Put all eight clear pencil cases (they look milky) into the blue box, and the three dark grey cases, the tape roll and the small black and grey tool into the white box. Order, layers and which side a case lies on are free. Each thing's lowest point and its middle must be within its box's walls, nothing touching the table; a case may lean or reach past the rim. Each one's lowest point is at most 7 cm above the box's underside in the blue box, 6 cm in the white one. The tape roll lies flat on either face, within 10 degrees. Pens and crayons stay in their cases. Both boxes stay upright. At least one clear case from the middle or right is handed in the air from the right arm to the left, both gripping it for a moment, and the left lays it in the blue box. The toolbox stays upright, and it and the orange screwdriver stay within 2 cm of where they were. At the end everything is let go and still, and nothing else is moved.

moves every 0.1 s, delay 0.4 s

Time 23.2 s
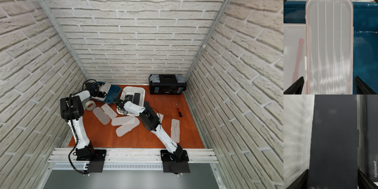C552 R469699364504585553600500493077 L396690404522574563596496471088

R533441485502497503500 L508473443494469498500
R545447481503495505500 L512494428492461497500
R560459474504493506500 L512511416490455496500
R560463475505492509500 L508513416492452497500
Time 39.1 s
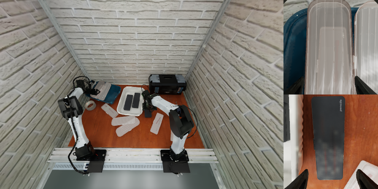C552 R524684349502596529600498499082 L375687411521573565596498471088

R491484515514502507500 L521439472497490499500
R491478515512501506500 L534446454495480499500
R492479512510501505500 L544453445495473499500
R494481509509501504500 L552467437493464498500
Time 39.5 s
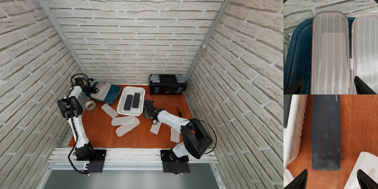C552 R527688339498587549600502500083 L375680412521573565596498472088

R494482508508501504500 L549476437493458498500
R495485507507501504500 L543486433491452497500
R498492504504500502500 L538492429490449497500
R499498501 L534502430490447497500
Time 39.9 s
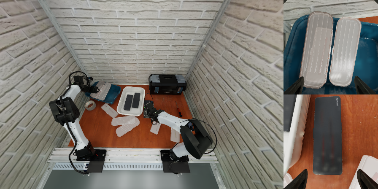C552 R526687341496584554600505500083 L386668397513578561599494487088

L532510431489447497500
R501502498 L526534437487448498500
R501502499 L520554441485449499500
L511558451487456500500
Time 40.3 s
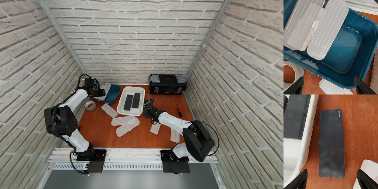C552 R524682343493580560600509499083 L406665378495584554597490523088

L506556461489463502500
L498536473494474503500
L494517483497484504500
L491504489499490505500
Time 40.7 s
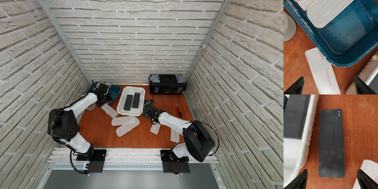C552 R524683343494580560600508499083 L420676362481591538578490562088

L491501492500494506500
L490501491499496507500
L491501490498497507500
L491501489497498507500
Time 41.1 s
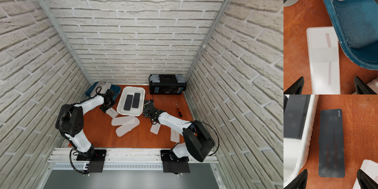C552 R524683343494580560600508499083 L423688355477594526562494578088

L491501489497498507500
L492501490497499506500
L494501491497499504500
L496500494498500502500
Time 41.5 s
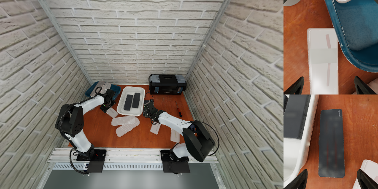C552 R524683343494580560600508500083 L423688356476593527559492580088

L498499497
L500499499
L500498500
hold
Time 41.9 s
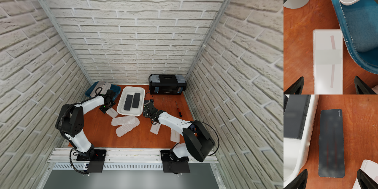C552 R524683343494580560600508500083 L421688354471592525559497581088

L501498501
hold
L501498501
hold
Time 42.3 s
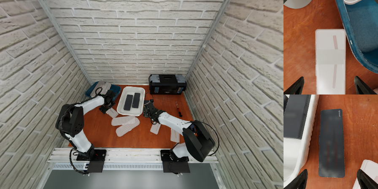C552 R524683343493580559600508500083 L420688353470593524559498581088

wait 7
R498504501501501501500
R497508503
R496519503 L501504501
R496530502502501501500 L502509502502500500500
R497536501 L502519502
R496533501 L502528502
R493525504503501502500 L503532503
R492521505503501502500 L503535503
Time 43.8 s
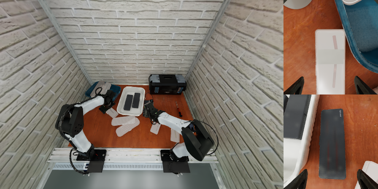C552 R524685343493580560600509500083 L420688353471592524559498581088

R494518504503501502500 L502534502499500500500
R497516502 L501529500
R498511501502502501460 L502520502499500500460
R498506501501502501460 L502515502499500500460
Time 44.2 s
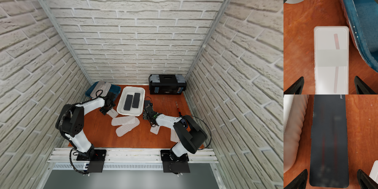C552 R524696342494581558600507500083 L420693352471592526559496581088

R499505500500501500475 L502513501498500501475
R500505500500501500475 L502513501498500501475
R500505499500501500475 L502513501498500501475
R500505499 L502513501
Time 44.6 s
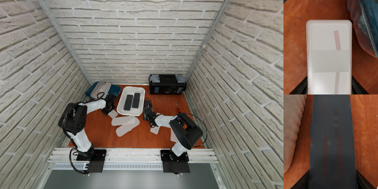C552 R523700342493580559600508500069 L421699352471592526559496581071

R500505499 L502513500
R500505498 L501513500
R501505497 L501513500
R501505497 L501513500
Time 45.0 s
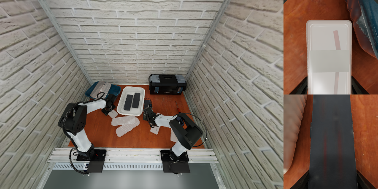C552 R523700343493580560600509500069 L421699353471592526559496581071

R501505496 L501513499
R501505496 L501513499
R501505496 L501513499
R501505496 L501513499
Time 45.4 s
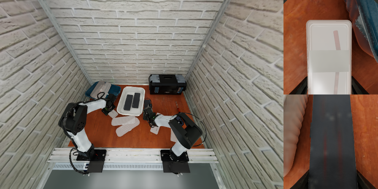C552 R523700343493579561600509500069 L421699353471592526559496581071

R505504494497500499490 L499515495497499501490
R509502492496499498490 L496518491496499501490
R513490493496500498490 L491510485497499501490
R517478493496500498490 L486502480497500500490
R518456492496501498490 L482497471496500501490
R515436496499502499490 L479492467494501501490
R504414503503503500490 L482473474496503501490
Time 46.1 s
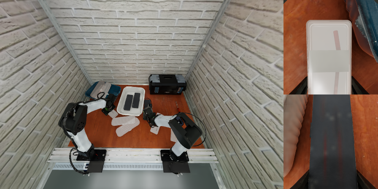C552 R523700343493579561600509499069 L421699353471592526559496581071

R497402508505504501490 L486455481498506500490
R484420516504506500490 L492434490500512500490
R473442521502507498490 L495421493500516500490
R457470531501507497490 L499424507501523500490
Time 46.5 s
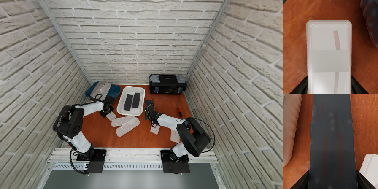C552 R527691340496583556600506497069 L417697346471592524560498580071

R447488540501507497490 L500435516501528501490
R447499544503507499490 L502463535500535502490
R450501546506507501490 L504483552500541503490
R460509542507506502490 L506497566501545503490
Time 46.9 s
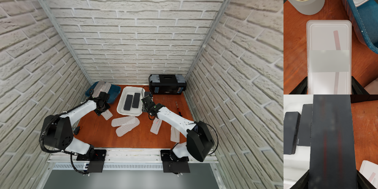C552 R518668347495580559599510494069 L415677344474592530569495573071

R466516540508505503490 L508502574503547502490
R475523533508504502490 L510499576506548501490
R478525529508503503490 L511494576508548500490
R486517522508502503490 L510496575509545500490
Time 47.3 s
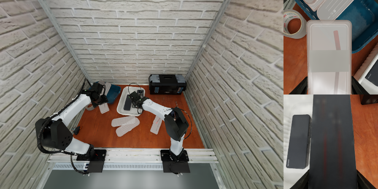C552 R499675359499582557599507491069 L416664356485591539588495548071

R490510517508502503490 L508501572508542500490
R495500512506501502490 L506514563507533500490
R498498508505501501490 L504525554507525500490
R500498505503501500490 L503541534504516499490
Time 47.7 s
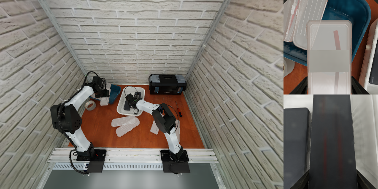C552 R492691365502583556599506488069 L417666379502591542600495506071

R501498504 L502550523503510499490
R501498504 L501548516504505499490
R501498504 L500547513505502498490
R501498503 L500538513505501498490
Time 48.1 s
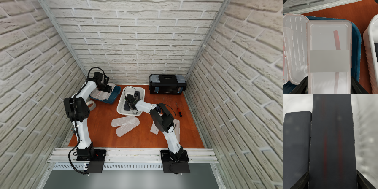C552 R490692368500580559599509487069 L419671398514589544597497476071

R501498503 L500530514506501498490
R501498502 L500517515506501498490
R501499502 L499510512506501498490
R501498501 L500505511505501498490
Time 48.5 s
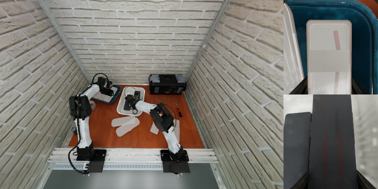C552 R490692368500580560599509487069 L419687399516590541596497471071

L500505509504501497490
L500503508503500497490
L500504508503500497490
L499504506
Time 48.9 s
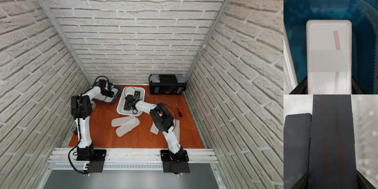C552 R490692368501579561599509487069 L419693400516589543596497471071

L499504504
L499503501
hold
hold
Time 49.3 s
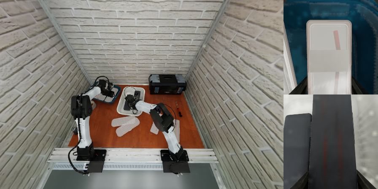C552 R490692368501579561599509487069 L420693402517588545595497470071

hold
hold
R501501500500500499514 L500503498499500501514
R502502500500500499509 L500507497498500501509
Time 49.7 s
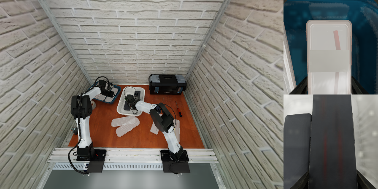C552 R490692369501579561599509487069 L419694402518587546595496470071

R501500500500500500507 L500503499499500500507
R499499500 L500499500
R500489500 L500490499
R500479499 L500481498
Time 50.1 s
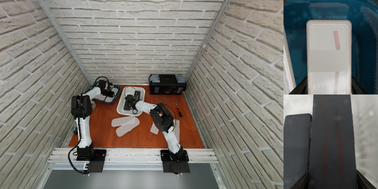C552 R490692369501579561599509487075 L419694402518587546595496470077

R501462497498499501500 L500464496499501500500
R502445496 L501449495
R514438488492501505500 L507445482499507500500
R524436479486502508500 L512444469499513499500
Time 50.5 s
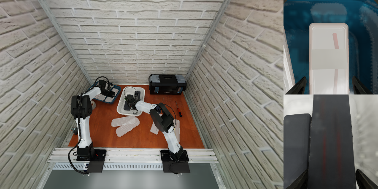C552 R491692368502580561599508486078 L419693402518587546595496470080

R545454463474505510500 L522453448498523498500
R561475449464507511500 L529463433498530497500
R570492438457507511510 L534477419497535496513
R570502431454506511510 L538484414496538496513
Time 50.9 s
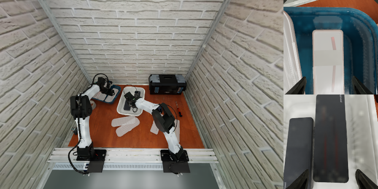C552 R493681367503583556599506486078 L421684401521588544594494466080

R566510428453505512506 L540485413497540495508
R562512428453505513500 L540484414497540495500
R558517430455505514500 L542484412497541494500
R555519433456505514500 L541485410497541494500
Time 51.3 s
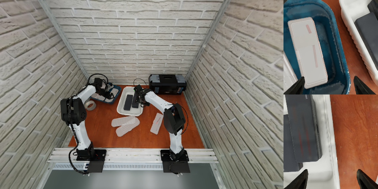C552 R512675359501595531596508474084 L427678382533588534583490446089

R542520443463504513500 L538488411496540494500
R531521454469503511500 L535489412496538494500
R513515467479501509500 L529494427496531495500
R501507477487499507500 L522498440497525496500
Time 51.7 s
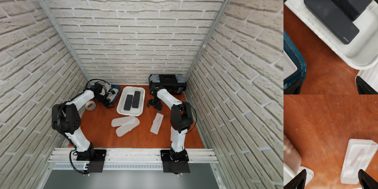C552 R536681345494599489592501461087 L438676358546587516558484420093

R494499484493499506500 L513500461497516497500
R493496486494500505500 L507501475497509498500
R494496486494500505500 L504496484498505498500
R494496486494500505500 L504494487498504498500
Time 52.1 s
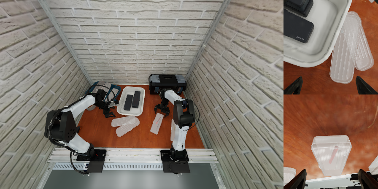C552 R550689335488593465590495456087 L449676335552585497527480406093

R494496486494501504500 L504493489498503498500
R494496486494501504500 L504493489498503498500
R495496488495501504500 L504493489498503498500
R497496492496500503500 L504493489498503499500
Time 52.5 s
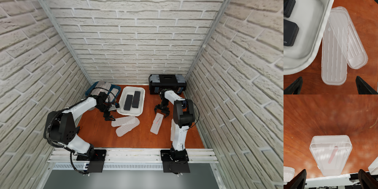C552 R550690335487592464590496457087 L450678330552585491519478404093

R498496495 L504493490498502499500
R499497498 L503494491
L501495494
L500498497
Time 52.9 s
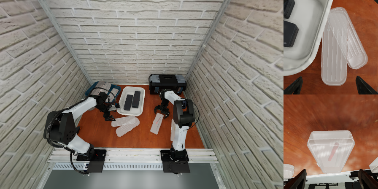C552 R548689332484590460590497457087 L451678330553584491518478404093

R501499502
R501499502
R500500502
R500499502
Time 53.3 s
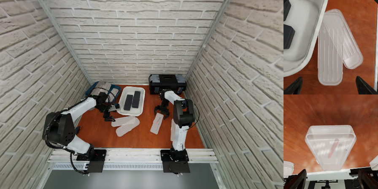C552 R548689331483589458590497457087 L451676328553584489516477404093

R500499502
R501499502
R501500502
R500500502
R500500502
R500499502
R501499502
R500500502
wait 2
L501506502502500500500
L501511503503500500500
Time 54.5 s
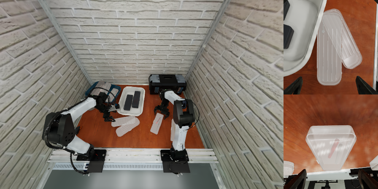C552 R548689331483589459590497457087 L451676327553584489516477404093

L502522500505499500500
L502529500506499501500
R500505501501500500500 L502534498507499501500
R499509502502500500500 L502531502509499501500
R499518501 L501530505508498501500
R499527497 L501528506507498501500
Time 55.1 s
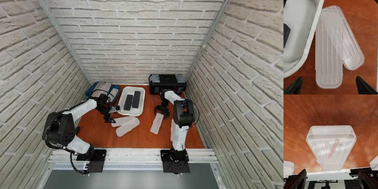C552 R548689331483590459590498457087 L452682325553584488516477404093

R499532494 L500524507506498501500
R499535494 L499522504503499502500
R499531495 L498516504
R499527494496500499500 L498511505
